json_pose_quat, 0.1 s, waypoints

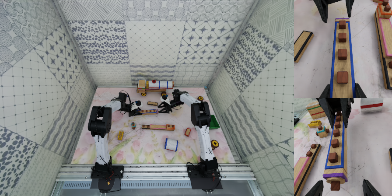R 434 -56 70, -18 91 -38, 97 9 -25, 55. L 408 108 69, 6 -83 -55, -100 -7 -1, 31. Camera -112 59 894, 63 -1 -78, -1 -100 0
{"right": {"position": [0.434, -0.056, 0.070], "rotation": [0.474, -0.609, -0.564, -0.293], "gripper": 0.055}, "left": {"position": [0.408, 0.108, 0.069], "rotation": [0.321, 0.643, -0.602, 0.347], "gripper": 0.031}}

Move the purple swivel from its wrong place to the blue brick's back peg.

{"right": {"position": [0.421, -0.058, 0.060], "rotation": [0.505, -0.627, -0.537, -0.250]}, "left": {"position": [0.407, 0.107, 0.070], "rotation": [0.326, 0.643, -0.600, 0.347], "gripper": 0.000}}
